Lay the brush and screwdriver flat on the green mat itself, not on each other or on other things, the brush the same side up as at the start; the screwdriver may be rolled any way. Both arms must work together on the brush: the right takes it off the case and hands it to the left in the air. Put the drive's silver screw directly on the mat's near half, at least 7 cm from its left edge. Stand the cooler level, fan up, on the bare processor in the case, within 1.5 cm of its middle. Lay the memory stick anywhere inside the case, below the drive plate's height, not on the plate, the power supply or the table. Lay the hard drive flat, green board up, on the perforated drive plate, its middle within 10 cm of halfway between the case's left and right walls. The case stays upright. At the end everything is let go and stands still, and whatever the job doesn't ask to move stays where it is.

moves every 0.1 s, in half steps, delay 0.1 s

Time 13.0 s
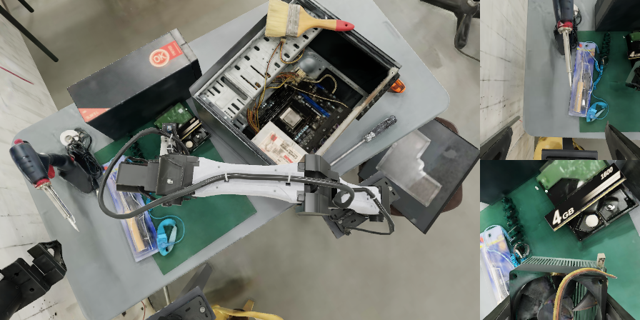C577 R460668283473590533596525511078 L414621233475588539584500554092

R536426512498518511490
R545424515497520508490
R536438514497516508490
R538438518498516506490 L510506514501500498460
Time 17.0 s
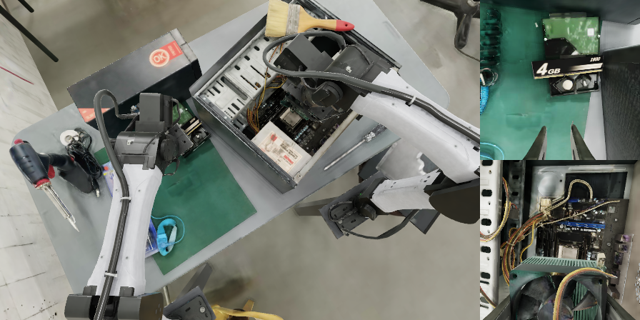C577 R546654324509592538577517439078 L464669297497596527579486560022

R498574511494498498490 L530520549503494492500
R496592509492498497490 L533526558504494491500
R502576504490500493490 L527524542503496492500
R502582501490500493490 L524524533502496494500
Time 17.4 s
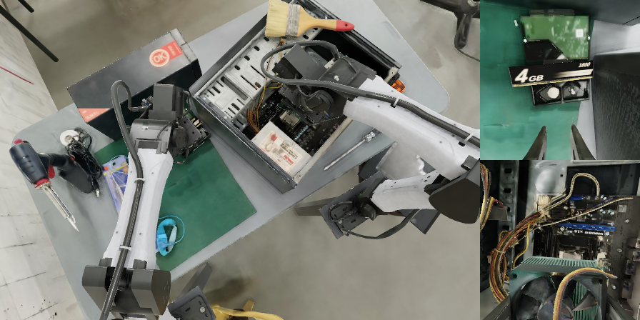C577 R545664326507592539577520440078 L468674303499597526577484562022

R496590502490500493490 L522518536504496493500
R498596499488500492490 L522516539504496493500
R501590496488500492490 L521520533503496495500
R502564494490500493490 L515512524503496495500
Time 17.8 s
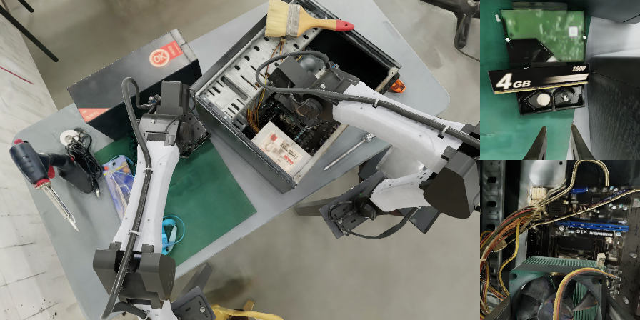C577 R543674327507592539577520440078 L470678307500597526576483562022

R504554493490500493490 L514512519
R505554496492500494490 L509512518505498496500
R505556496490500493490 L509518516
R507556493488500492490 L509524508
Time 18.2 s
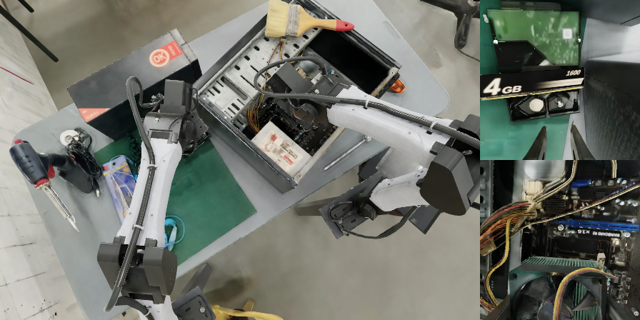C577 R543679327507592539577520440078 L471679309501596528576481562022

R506550494490500493490 L508530503
R504546493492500494490 L507532500
R507546493490500493490 L507532500
R507546493490500493490 L507532500
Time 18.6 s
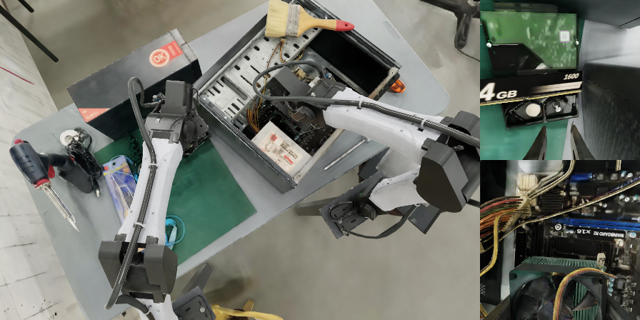C577 R543682327507592539577520440078 L471681310501596529576480562022

R506544494490500493490 L508530498
R507538493492500494490 L508526498
R507534493492500494490 L508520498
R507530493492500494490 L507518500
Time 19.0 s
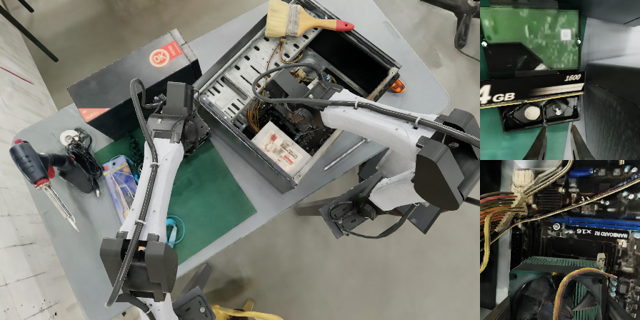C577 R543685327507592539577519440078 L471683310501596529576480562022

R506526494492500494490 L506516499
R506526494492500494490 L506516499
R506526494492500494490 L506514499
R503522495492500497490 L504510498
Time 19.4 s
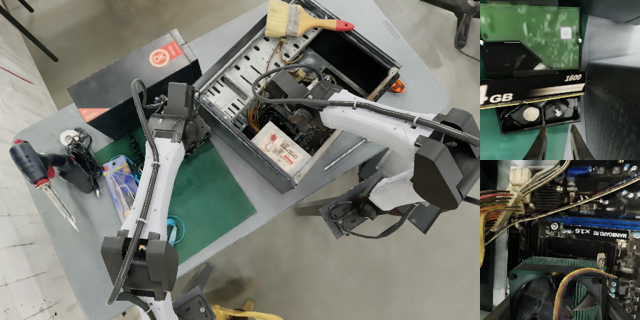C577 R544686327509592538578518439078 L471684310502596528576481563022

R502514497494500498490 L503506499
R499508497
R501504498
hold
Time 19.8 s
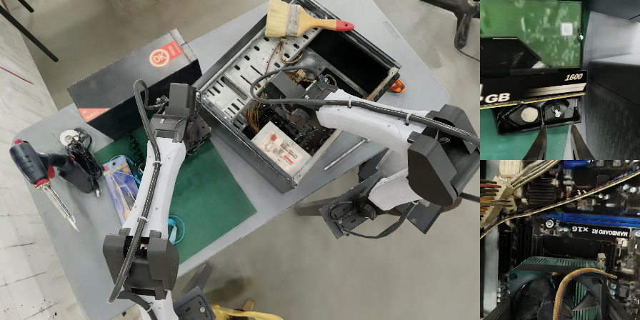C577 R544688326509593536578516439078 L472685310502596528575481563022

hold
hold
R502502501 L502512497498498499500
R502506501 L506524494
R502508501 L507532493
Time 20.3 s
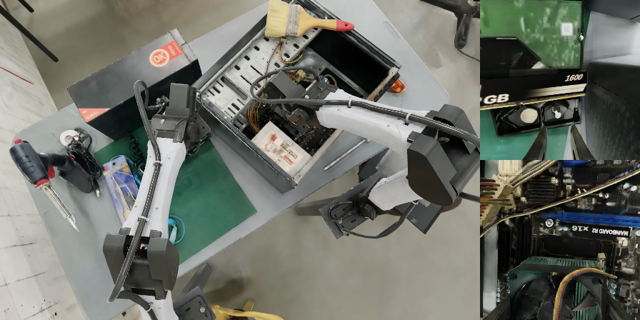C577 R544688326509593535578516439078 L472686310502596528575480563022

R502508501 L507536493
R500506500500500500514 L504530498
R500504500500500500514 L500528500
R500504500500500500512 L501520503
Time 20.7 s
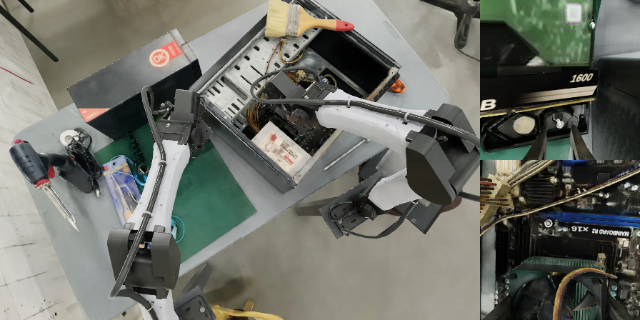C577 R544689326509593535578516439091 L473692309502596527575480563022

R501504498 L498518503
R500480500 L500520500
R499456502 L498520499
R497428508 L498520499
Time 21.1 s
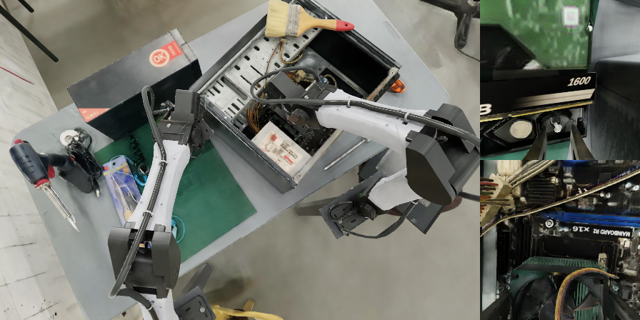C577 R545688325511594533578512439091 L473692310502596529575479563022

R487404520508502506500 L498520499
R497392522513510506476 L498520499496498499478
R511388524517518504476 L498520499496498499478
R509414523517518504489 L499516497498500499494
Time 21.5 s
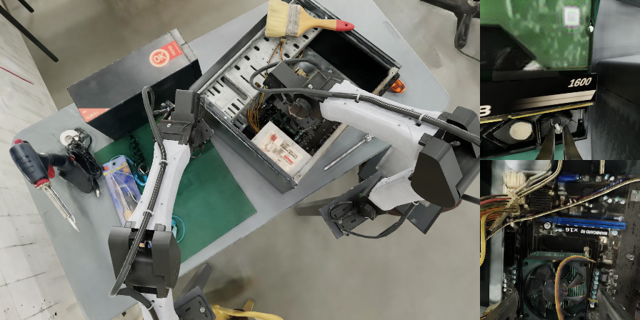C577 R546677326515594532577509437067 L473692310502596529574480564007

R517416528519522503500 L499516497498500499494
R528412526519526500500 L499516494496500499494
R535400530522530500500 L498516492493500500494
R534394539526532500500 L498516492
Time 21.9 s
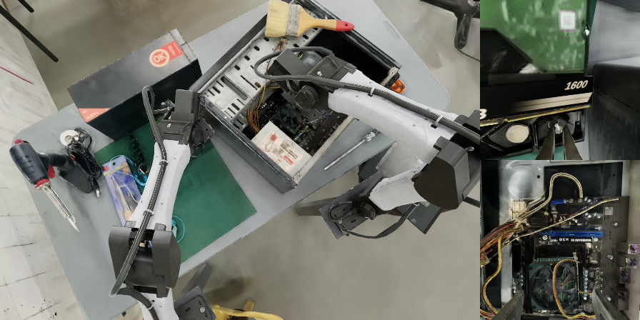C577 R551668328521592533571509430067 L473692311502595530574478563007

R535394545527532499500 L498516492
R538394547527532499500 L498516492
R526424537523524498500 L498516492
R522436543521524497500 L498512492
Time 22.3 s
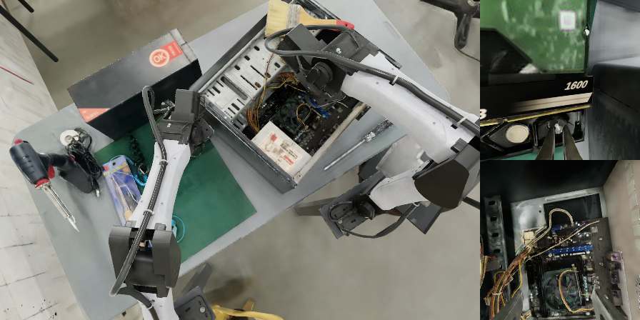C577 R556654334528588539561515422067 L473692311502595530574478563007

R525438550519526493500 L499506494
R529426565523530494500 L498502496
R521442548519522496500
R515450553519522496500 L498492496
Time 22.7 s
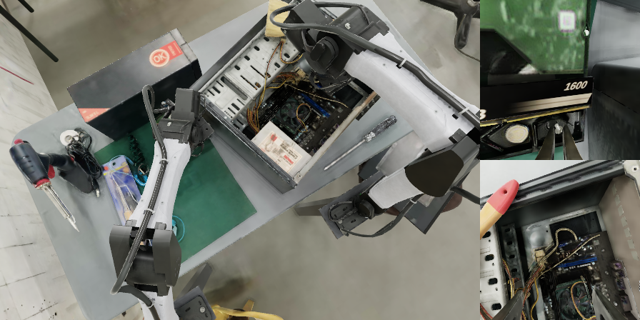C577 R560646341535584541552519417067 L473692311502596529574479564007

R513452564521524494500 L498484496
R514448581523528494500 L498476496
R513460557519522493500 L498476496
R508468560521522494500 L497464501
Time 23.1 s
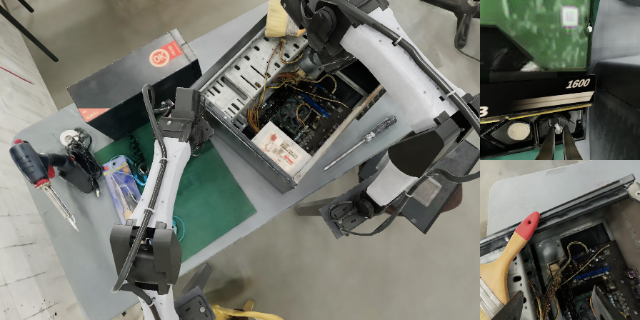C577 R561641352542580542544522413067 L473692310502596526574481564007

R504472570523522494500 L499452502
R505474587528526494500 L498442506
R507488584529526493500 L499444512510500499494
R506496574532524495500 L497450515512500501494
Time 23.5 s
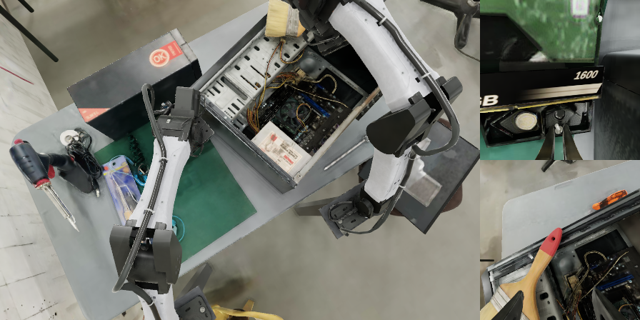C577 R561639364548575545536530411067 L473691308502597523574483565007

R506498559531522497500 L498454513510500499494
R506492545527518499500 L498454513510500499494
R505496532518514498500 L498454513510500499494
R505502522514512497500 L498454513510500499494
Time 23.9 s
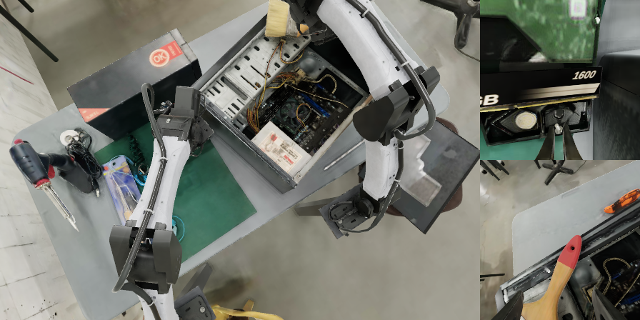C577 R561642371553570547530537412067 L473690308502597523574483565007

R503506517509510497500 L498456511510500499494
R503508514508510498500 L497464508507500500494
R503506514508508498500 L498466506507500500494
R503504514508508498500 L498468506507500500494
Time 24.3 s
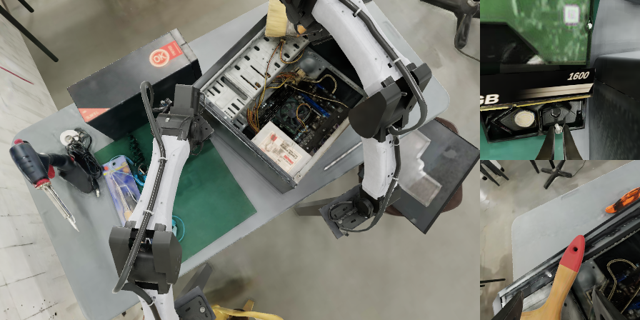C577 R561645372556569546528537411067 L473688309502597524574482564007

R503504514507508497500 L498474506507500500494
R503506514507506497500 L499482504
R502502511506506499500 L499494502
R506494506506504499500
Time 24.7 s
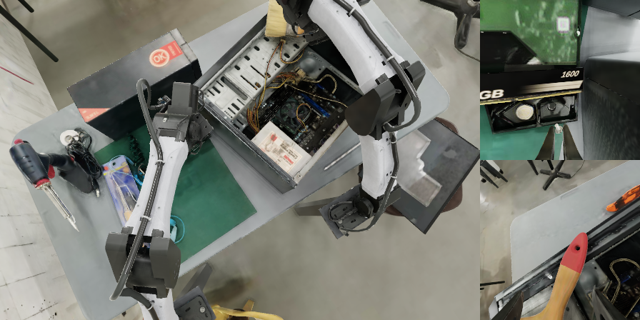C577 R561647374557569546527537411067 L473685310503596527574480564007

R504492505506504499500 L500504500
R504492505506504499500 L500504500
R502492504506504499500 L500504500
R502492504506504499500 L500504500
R502492504506504499500 L501504498
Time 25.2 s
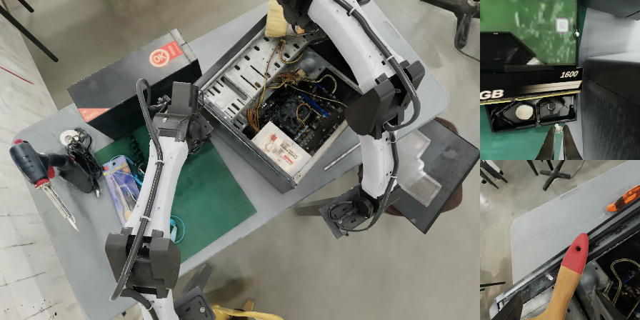C577 R561647374557568546526538411067 L473684310503596527574480564007

R502494504 L499504497
L499504497
L499504497
L501506496
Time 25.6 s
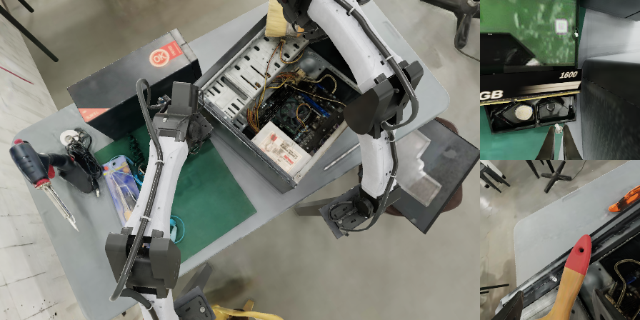C577 R561646375558567547525540412067 L473684310503596528574480564007

L499506497
L501504496
hold
hold
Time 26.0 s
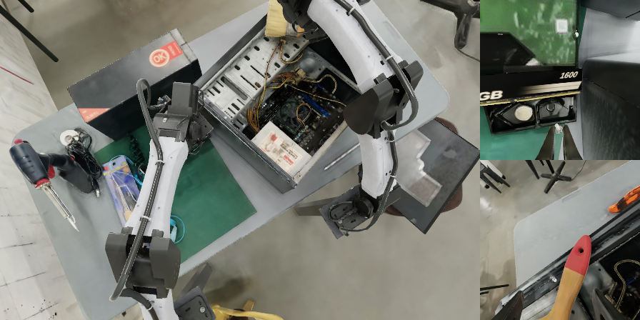C577 R562646375558567546525540412067 L473685310503596527574480564007

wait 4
R502512497497498498500 L500494471
R503522495491498496500 L503486442503500499494
R506530492487498494500 L507482428506500499494
R504532493489498495500 L512478424508500498494
R503538495487498494500 L516488422508500498494
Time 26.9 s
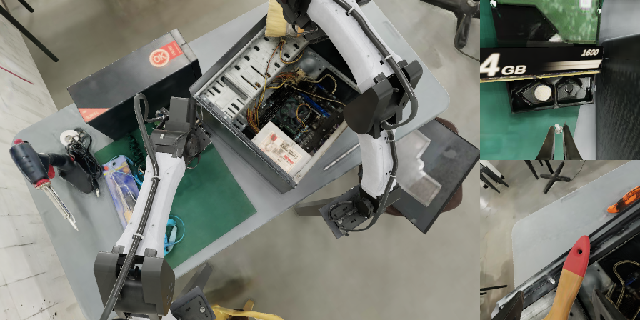C577 R562647374559567545525538411067 L473683298503596529574478563007

R503532492489496495500 L513500444
R501530496491496496500 L512518446
R499528497492496497500 L511532443497498501494
R498522499494498498500 L511538428492498502494
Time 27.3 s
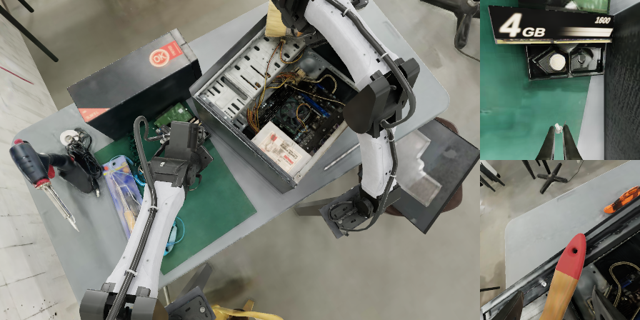C577 R562651374560567543526535410067 L475684287504595531575477562007

R498524499492498497500 L511542440493498503494
R498524499494498498500 L508548452
R499522502494498498500 L504550469496498502494
R500516500496498499500 L499550480495498504494
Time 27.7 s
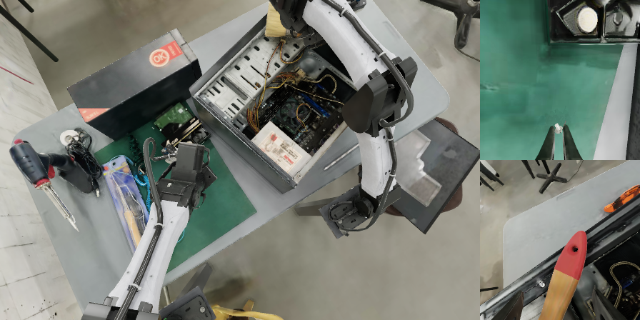C577 R562652374561567543526534410067 L477691277505596528575478563007

R500514500 L498540496
R498514499496496499500 L498540499
R497514498494496498460 L499534497495498504494
R498514496494496498460 L498532496495498504494
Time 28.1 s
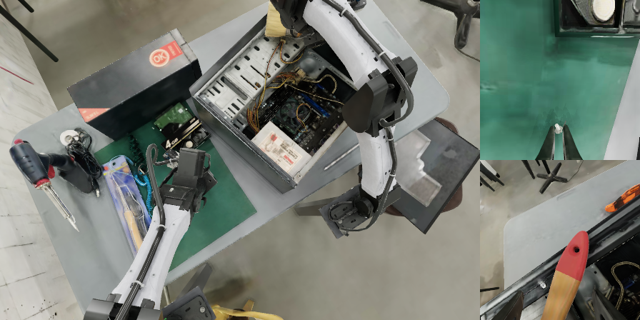C577 R562653375560567543526535410045 L477693277505595530574477562007

R498514496494498498460 L499530494492498504494
R499514494493498500469 L499530494492498504494
R497516493493496500474 L498528496492498504494
R496516492492496502476 L498528496492498504494
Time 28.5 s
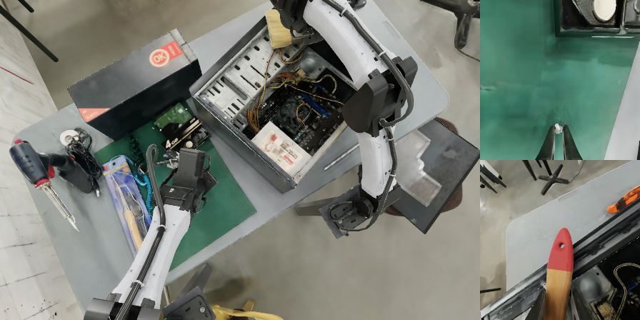C577 R563652376561566544526536410024 L477694277505595529574477563007

R497516491490498501476 L499522497495498504494
R496516492490498501476 L500512500
R494516494492498502490 L499508502
R494516494492498502490 L499508502
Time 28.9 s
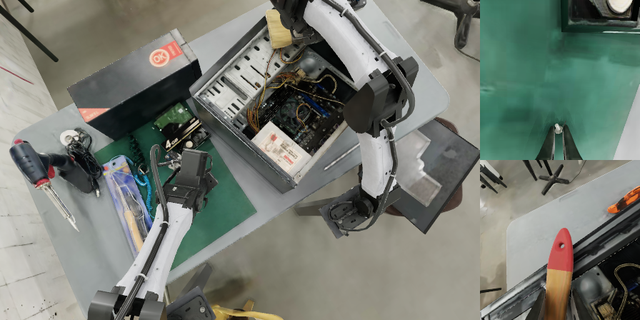C577 R563652376561566544526536411024 L477696277503596528574479564007

R496514495493498500490 L499508502
R496514495493498500490 L499508502
R496514495493498500490 L499508502
R496514495493498500490 L499508502
R496514495493498500490 L499508502
R496514495493498500490 L499508502
R496508495493498500490 L499508502
R497500498493498500490 L499508502
R495488497494498501490 L499508502
R496482499 L499508502
R494478501 L499508502
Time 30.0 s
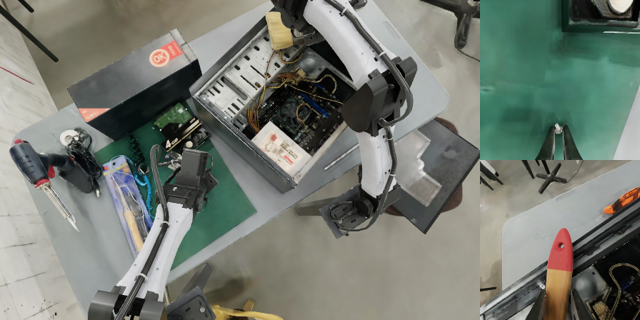C577 R563652374561568541527532409024 L477696277503596528574479564007

R496472502508500503490 L499508502
R497466505512500503490 L499508502
R497462505515500503490 L499508502
R498456503515500503490 L499508502
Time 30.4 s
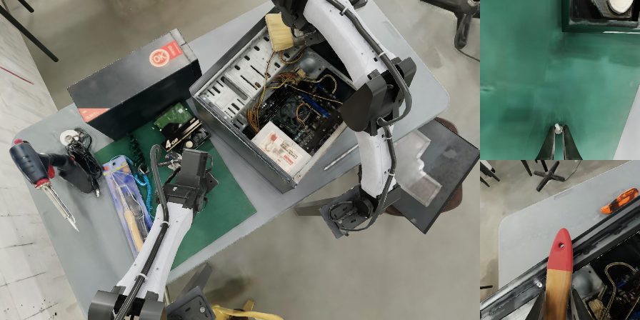C577 R563652374560569540527530409024 L477696277503596528574479564007

R499450502517500504490 L499508502
R499448502517500504490 L499508502
R501448503517500504490 L499508502
R501448503517500504490 L499508502
R501448503517500504490 L499506502
R501448503517500504490 L499508502
R501448503517502504490 L499508502
R502450504517502504490 L499508502
R502452504518502505490 L499508502
R503462502515502503490 L499508502
R502474501510502499490 L499508502
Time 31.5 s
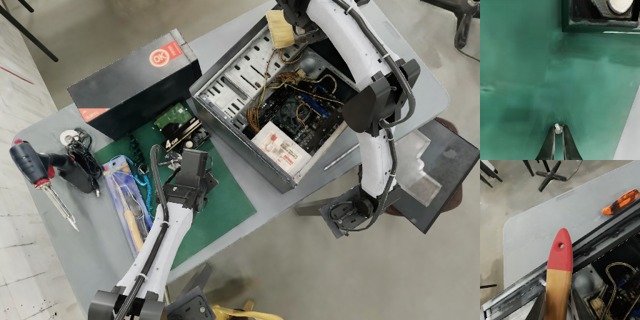C577 R563647373559568544527535410024 L477696277503596528574479564007

R501494503506502499490 L500508500
R498504503 L499508502
R497508501 L499508502
R497508501 L499508502
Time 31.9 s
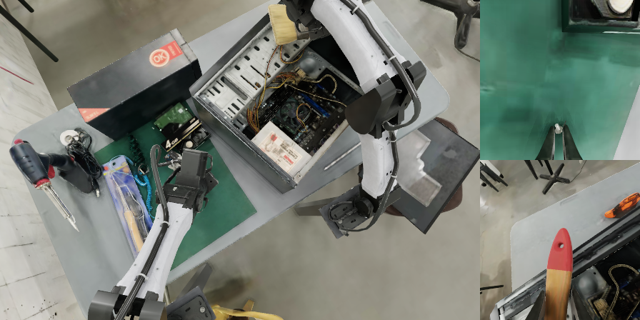C577 R564645374559567545526537411024 L477696277503596528574479564007

R497508501 L499508502
R497508501 L499506502
R497508501 L499508502
R498508499 L499508502
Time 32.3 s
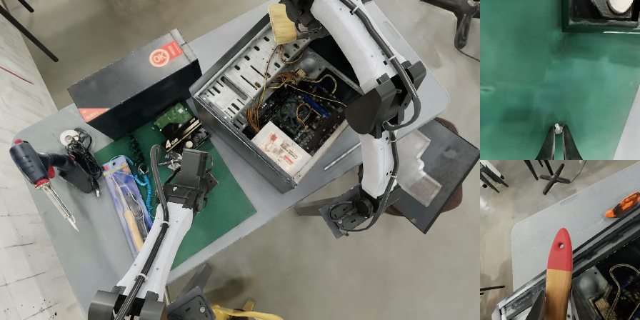C577 R563645374559567545526537411024 L477696277503596528574479564007

R498508499 L499508502
R500508500 L499506502
R500508500 L499506502
R500508500 L499508502
R500508500 L499508502
R500506500 L499508502
R500504500 L499506502
L499508502
L499506502
R498474499500490500490 L499508502499500502518
R497444498502480501490 L499508502499500502518
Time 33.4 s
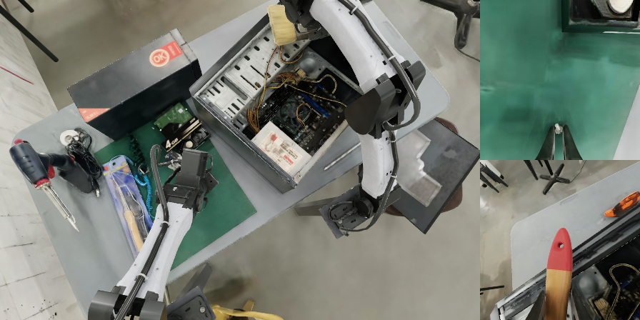C577 R563645374559567545526537411024 L477696277503596528574479564011

R499444494502482501490 L498508499497500501513
R494420477498472503490 L491512492
R485406464495464504490 L491510492
R484418466493466503490 L493510493
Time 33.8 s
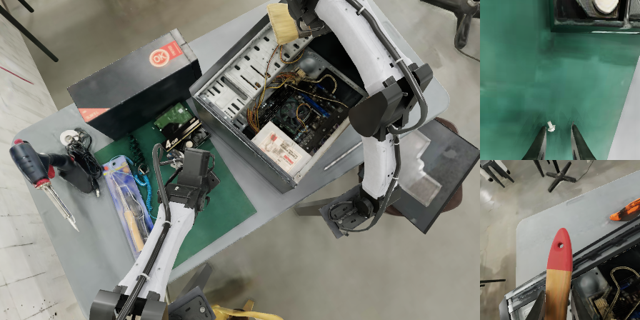C577 R562638373554567551536536414024 L478695278504595529574477563023

R479426452487462501490 L493488496
R474436442481456500490 L494466501
R467442430477452499490 L494436508498498496540
R465444422477452499490 L498406525507496490540
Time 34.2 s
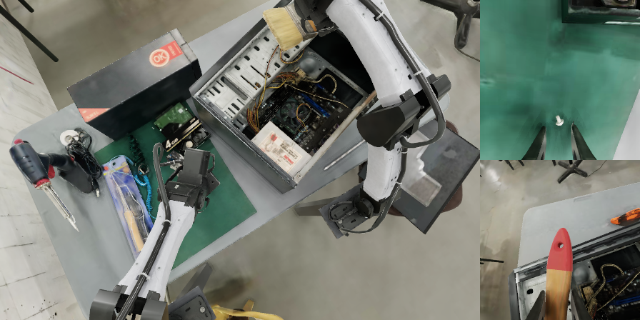C577 R557630366545570555552529420024 L477694275502598522575484564045

R478458440483464501490 L498412532513496487525
R479472445486466500490 L498400528514494483508
R481480442487466498490 L498386518514494478500
R477480437487464498490 L500370522517494475500
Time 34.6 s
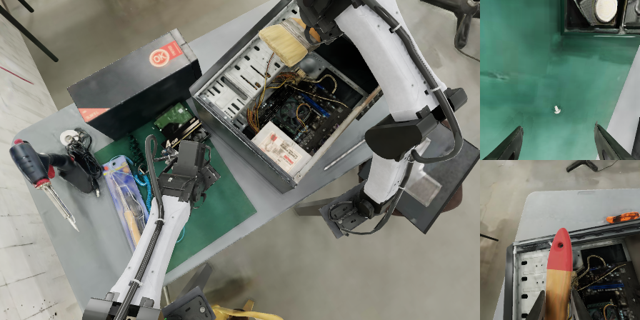C577 R554627357538575555566520428024 L476687276504598519572483567070

R475474433492462502490 L501360524519494474500
R478474432495460504490 L501362520518494473500
R479478434495462504490 L502370516515494474500
R480482432496460502490 L501368513516494472500
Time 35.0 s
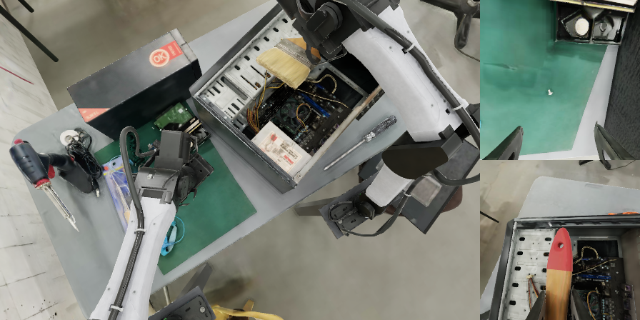C577 R549626347528576558578517440024 L475672278512597521568476570070

R478486432496460502490 L501366513516494472500
R476490434496460499490 L501366510518494473500
R478490435497460501490 L502364508518494473500
R478492435498460499490 L501366506515494474500
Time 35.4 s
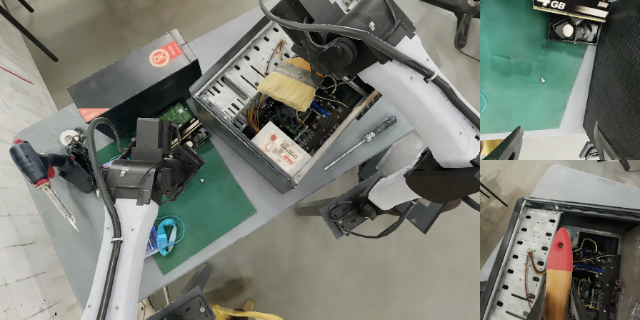C577 R545625338517577562588517456024 L473657279520595522562470572070

R480492436498462499490 L501372506515494474500
R478490435498462499490 L499380504512494474500
R478492435498460499490 L499390502508494474500
R477494437498462499490 L499398504508496474500
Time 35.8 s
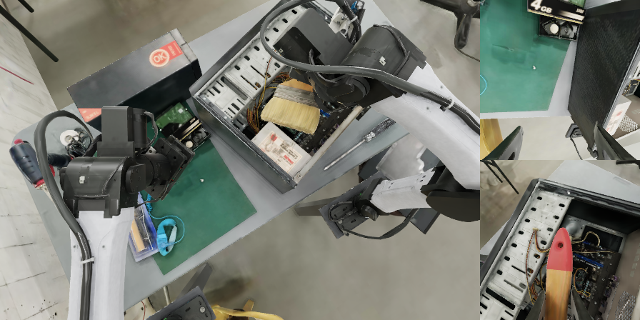C577 R542625328507576564595514473024 L472640278528593524556464574070

R474496430499458497490 L503426507510498481500
R470500422499452497490 L507454504510500485500
R479498441499464497490 L508472498507500490500
R479498441499462497490 L505476496506500492500
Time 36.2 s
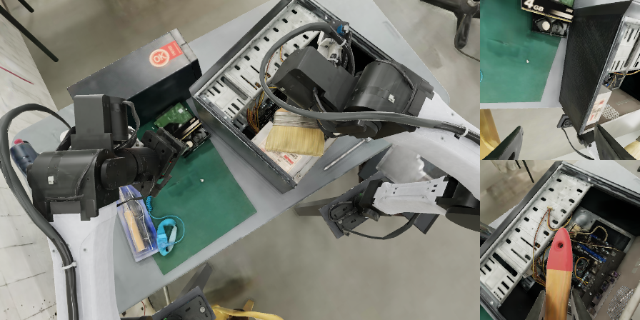C577 R537626317495576565599512494024 L472634280533591526553459574070

R472500434502458494490 L502476497506500492500
R479500445501466496490 L502474497506500492500
R475500443502464494490 L502478497506500494500
R470502437503462495490 L501484498
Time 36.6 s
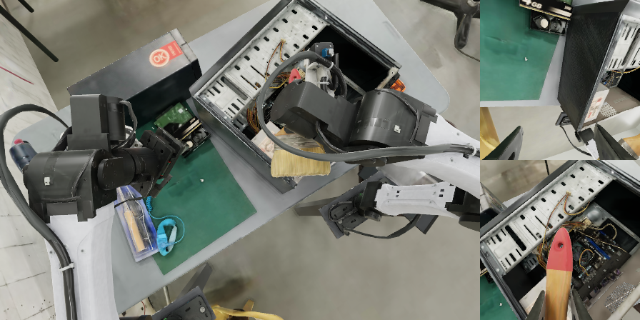C577 R533627308486576564599508511024 L472632280535590527552457574070

R477500448503468495490 L502490497
R475498450504468493490 L499490497
R469500446507462490490 L499490497
R477500456507470493490 L499492497
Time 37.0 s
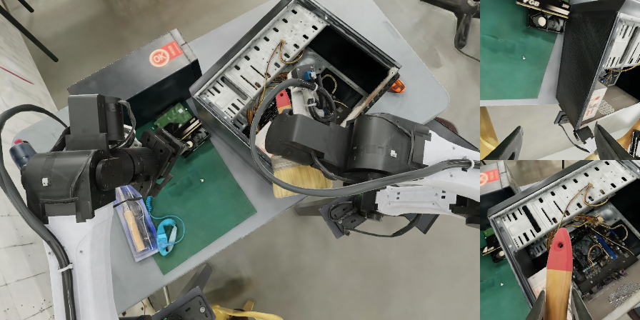C577 R526629298477576561595504530024 L473632280536589527552457574070

R471502457508468491490 L499492497
R462504453511464488490 L499492497
R469504463508470491490 L499492497
R461512465512468486490 L498496499
